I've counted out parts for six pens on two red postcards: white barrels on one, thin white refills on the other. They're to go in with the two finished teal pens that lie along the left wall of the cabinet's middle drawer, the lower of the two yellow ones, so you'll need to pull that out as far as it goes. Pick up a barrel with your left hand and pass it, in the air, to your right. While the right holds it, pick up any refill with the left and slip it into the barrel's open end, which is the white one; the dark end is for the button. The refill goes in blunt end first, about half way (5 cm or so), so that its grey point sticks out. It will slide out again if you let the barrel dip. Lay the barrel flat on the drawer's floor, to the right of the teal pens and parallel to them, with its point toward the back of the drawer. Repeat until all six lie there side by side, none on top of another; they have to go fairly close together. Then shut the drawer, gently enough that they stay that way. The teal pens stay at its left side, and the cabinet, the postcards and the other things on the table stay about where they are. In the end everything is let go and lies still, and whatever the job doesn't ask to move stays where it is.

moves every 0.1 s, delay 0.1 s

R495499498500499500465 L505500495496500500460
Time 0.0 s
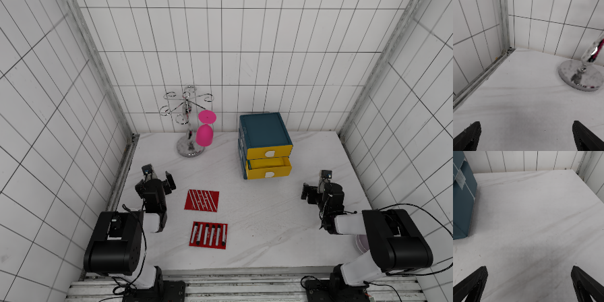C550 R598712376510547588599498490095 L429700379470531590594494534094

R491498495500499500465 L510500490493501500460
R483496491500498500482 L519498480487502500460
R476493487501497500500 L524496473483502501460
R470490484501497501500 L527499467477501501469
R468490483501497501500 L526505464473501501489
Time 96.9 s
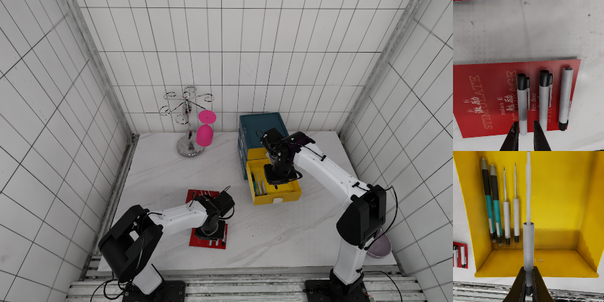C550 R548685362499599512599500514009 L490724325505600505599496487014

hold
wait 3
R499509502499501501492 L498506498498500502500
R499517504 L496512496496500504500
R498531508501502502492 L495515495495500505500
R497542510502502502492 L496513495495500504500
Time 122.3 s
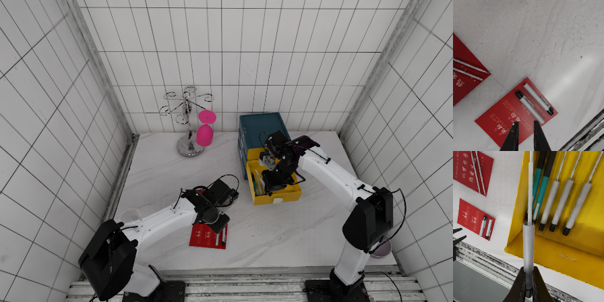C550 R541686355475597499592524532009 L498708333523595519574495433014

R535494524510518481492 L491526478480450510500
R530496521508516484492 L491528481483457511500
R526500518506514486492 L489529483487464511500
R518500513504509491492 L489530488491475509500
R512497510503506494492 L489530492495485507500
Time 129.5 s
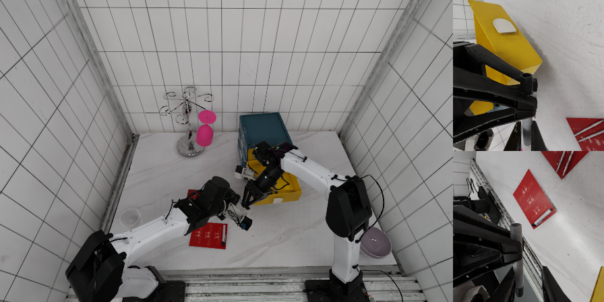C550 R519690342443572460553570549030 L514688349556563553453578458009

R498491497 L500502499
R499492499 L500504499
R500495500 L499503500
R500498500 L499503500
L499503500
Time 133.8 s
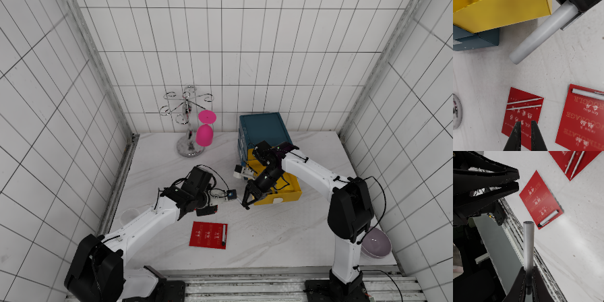C550 R518687341441570460550571549009 L494695349540582541514539409009

L483521504470457492500
L484521505472456493500
L484521507473455495500
L485520509474454497500
L485520510475453498500
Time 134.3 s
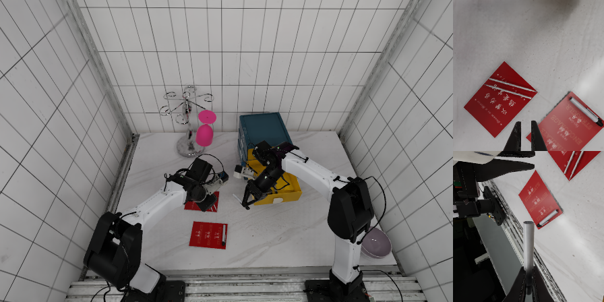C550 R519687341441570460550571549009 L488703354530591529561506421009

L484520512477452500500
L484521512478451502500
L485522513479451504500
L486522513480450506500
L486521514481450507500
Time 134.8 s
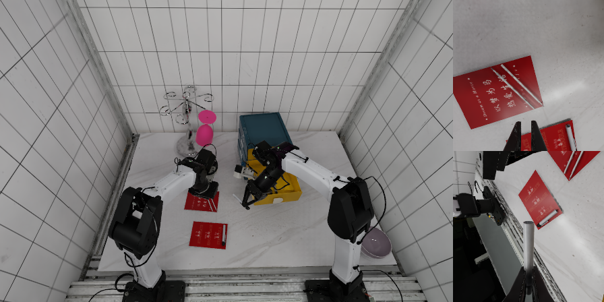C550 R519687341441570460550571549009 L486711363519597517595487471009

L486521514482449509500
L486523510484454509500
L485525506486459510500
L485528497489472509500
L486529493492481507500
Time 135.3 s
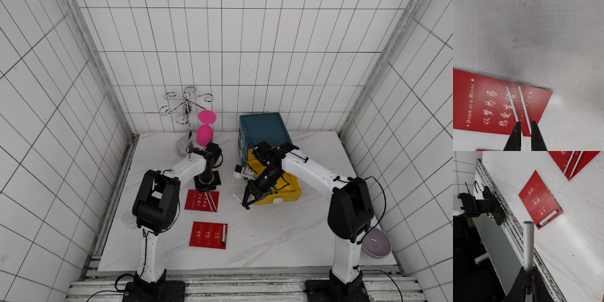C550 R519687341441570460550571549009 L486719373508599508597491524009

L487521490494489506500
L488514491496493505500
L488510492496496505500
L488509491496497505500
L488509490496498505500
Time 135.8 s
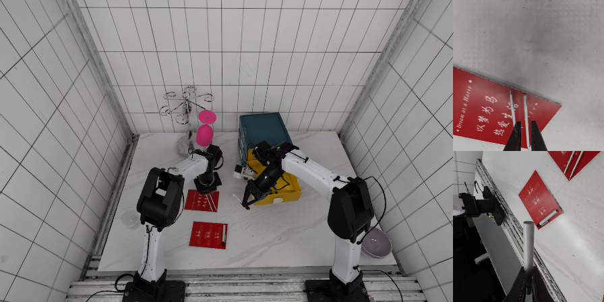C550 R519687341441570460550571549009 L485723373506600505594493534009

L488509490496498505500
L490508491496498505500
L493505494497499504500
L496503495498499502500
L498500496
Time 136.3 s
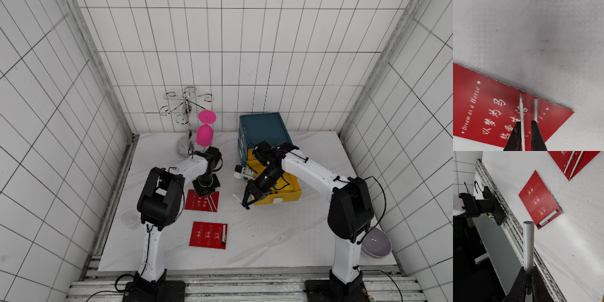C550 R519687341441570460550571549009 L483725372502600504593497536009

L499499497
L500498499
L500498500
L500498500
L501498500
L501498500
L501498501
L501498501
L501498501
L501498501
L501498501
L501498501
L501498501
L501498501
L501498501
L500502500499500500500
L500506499498500501500
L500508498
L499511497497500501500
L499511497497500501500
L499510497497500501500
L499510497497500501500
L499510497497500501500
L499510497497500501500
L499511497497500501500
L499510497497500501500
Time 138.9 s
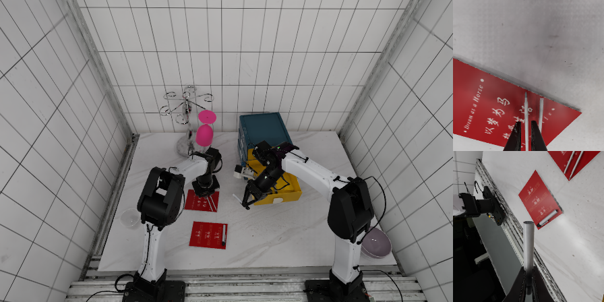C550 R519687341441570460550571549009 L482726370501600501593499537009

L500508498
L500504499499500501491
L500502500499500500491
hold
hold
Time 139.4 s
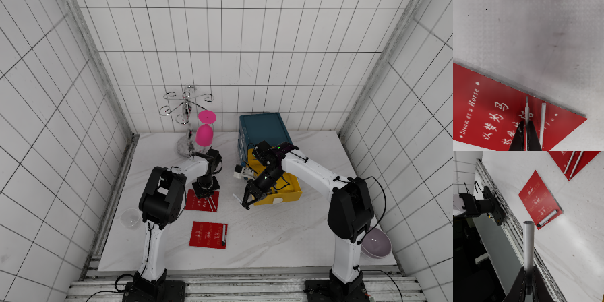C550 R519687341441570460550571549009 L482728370500600500593500537002

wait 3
L501492502502500499498
L502483504505500498498
L502474504506499497498
L503465504508498496498
L505454503514493490498
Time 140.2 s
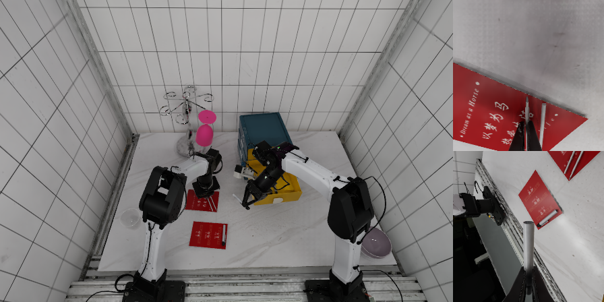C550 R519687341441570460550571549009 L482728370500600499593500537002

L508446502520489484498
L511441502524485479498
L516440508527483475498
L519442512528482472498
L520442513528482470498
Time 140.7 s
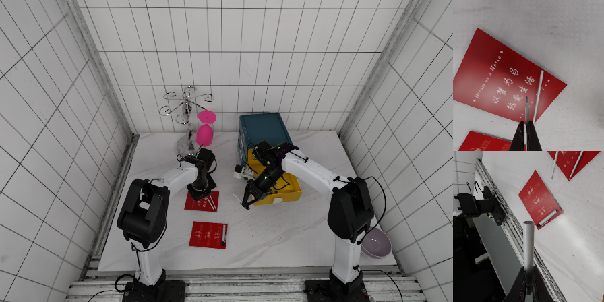C550 R519687341441570460550571549009 L482715365513598517585480549002

L520441513527482468498
L521438514527483466498
L520437514526485466498
L520436513526486467498
L521442510523490471498
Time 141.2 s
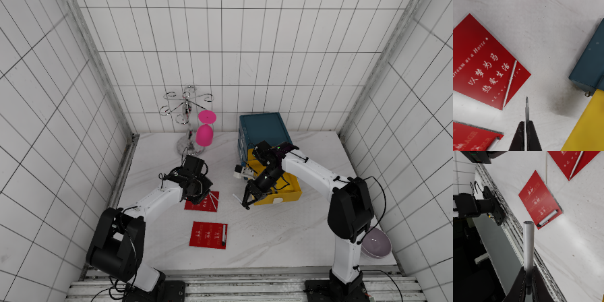C550 R519687341441570460550571549009 L485702364534583543561445557002

L523447505520492476498
L525456501516496482498
L526463496513499487498
L520468498512500491498
L512471502511499493498
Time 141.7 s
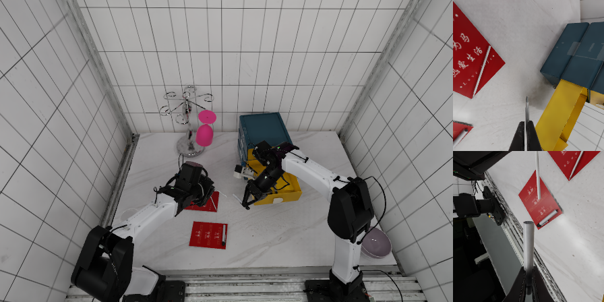C550 R519687341441570460550571549009 L490695363544571555544430556002

L506472505511499494498
L505472505511499495498
L505473504511500495498
L506473504511500495498
L505476504509501496498
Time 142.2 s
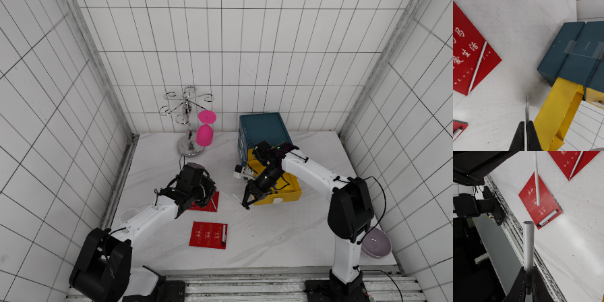C550 R519687341441570460550571549009 L492693363545568558541427554002

L504484504506501497498
L502493503503501499498
L502497502
hold
hold
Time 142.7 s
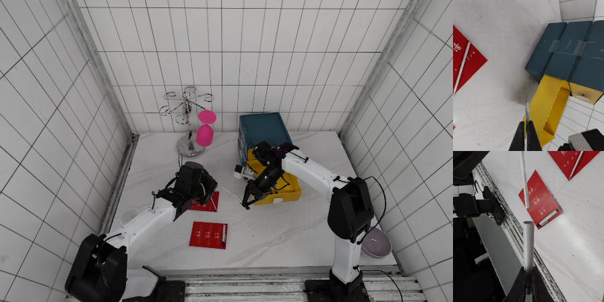C550 R519687341441570460550571549009 L493688364547563562539422549002

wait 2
L503500498499500499498
L505500497
L507500496498501498498
L508500496
L507500496499501498498
L508500495
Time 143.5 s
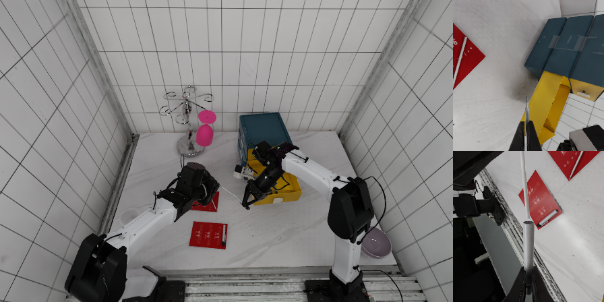C550 R519687341441570460550571549009 L495688363549563561540422548002

L508500495499501499498
L508500495499502499498
L506500496
L505500496499501499498
L506500496499502500498
